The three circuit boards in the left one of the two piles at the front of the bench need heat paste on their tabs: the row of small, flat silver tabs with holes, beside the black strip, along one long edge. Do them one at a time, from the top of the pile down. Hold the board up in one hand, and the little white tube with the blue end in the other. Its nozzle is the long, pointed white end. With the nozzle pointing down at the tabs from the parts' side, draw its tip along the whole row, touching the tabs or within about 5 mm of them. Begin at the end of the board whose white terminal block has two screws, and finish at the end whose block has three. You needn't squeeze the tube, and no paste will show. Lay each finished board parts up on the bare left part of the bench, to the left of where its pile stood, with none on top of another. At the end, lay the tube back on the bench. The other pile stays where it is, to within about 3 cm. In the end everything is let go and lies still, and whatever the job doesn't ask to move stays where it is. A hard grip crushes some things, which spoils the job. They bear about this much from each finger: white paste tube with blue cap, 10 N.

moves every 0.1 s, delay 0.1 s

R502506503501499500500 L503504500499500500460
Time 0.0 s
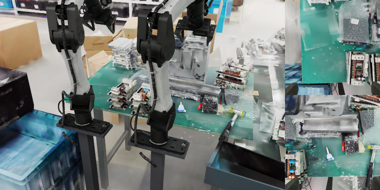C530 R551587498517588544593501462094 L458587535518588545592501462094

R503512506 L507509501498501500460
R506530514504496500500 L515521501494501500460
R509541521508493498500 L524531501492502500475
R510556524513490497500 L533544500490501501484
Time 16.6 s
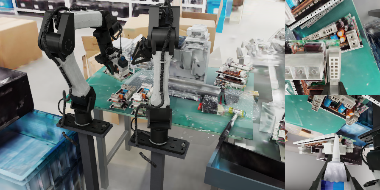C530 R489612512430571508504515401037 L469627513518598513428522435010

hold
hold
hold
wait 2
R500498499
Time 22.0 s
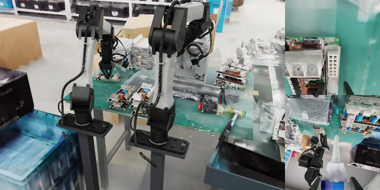C530 R523605513441571539465521409037 L455658569499600499481499402023

L511429500509494498500
L526438480508483498507
L539445466508474497507
L553455451508465496500
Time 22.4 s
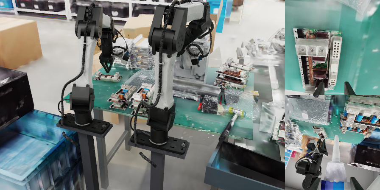C530 R523605513441571539465521409037 L457648568500600503491503400027

L557465443507458494500
L552470442508451492500
L547471445511445491500
L541474444512442489500
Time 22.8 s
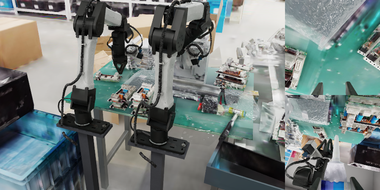C530 R523605513441571539465521409037 L474642546500600502526502403029

L537478442511440487500
L529483447510443485500
L523486454509446485500
L517488471509456486500
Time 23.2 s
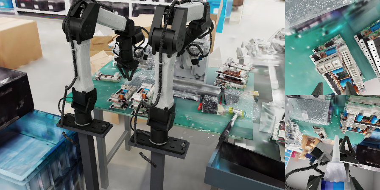C530 R523605513441571539465521409037 L484640523503600506569503428029

L513488484508466488500
L510494498506478493500
L508501504504487497500
L507499506504493498500
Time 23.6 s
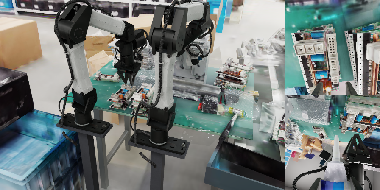C530 R523605513441571539465521409037 L485641515505599509588499453029

L506499506504497499500
L506496505505499498500
L506495505505500498500
L506495505506500498500
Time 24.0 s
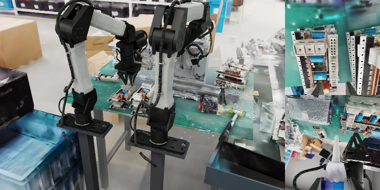C530 R523605513441571539465521409037 L486642515505600508591499457029

L506494505506501498500
L505494505505501498500
L503494504504500498500
L502494503503500498500
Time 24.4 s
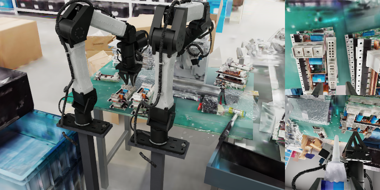C530 R523605513441571539465521409037 L487642516505599510590500457029

L502495502
L501495501
L501496500
L500498500
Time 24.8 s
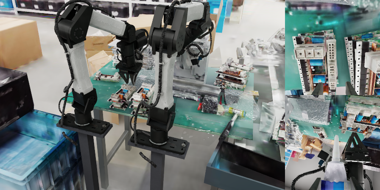C530 R523605513441571539465521409037 L487641517506599513590500457029

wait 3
L499504500497500502500
L499508500494500504500
L498516501490500506500
L497524501487500508500
L498525501489501506500
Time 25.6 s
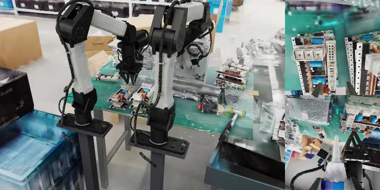C530 R523605513441571539465521409037 L487643517504599510590501457029

L497522499492501504500
L498516500495501501500
L499516500496501501500
L498515498495501501500
